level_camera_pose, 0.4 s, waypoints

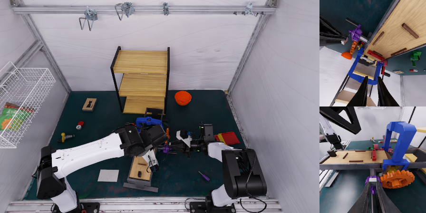R 62 760 405, -96 25 14, 15 3 99, 14. L -57 674 376, 5 82 57, -92 26 -29, 21. Camera 873, 0 75 66, 100 0 0
R515690351404525514515503599014 L486668344505582557408526471021

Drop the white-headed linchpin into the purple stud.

R516692351405527512514504599000 L486669344505582557408526471021
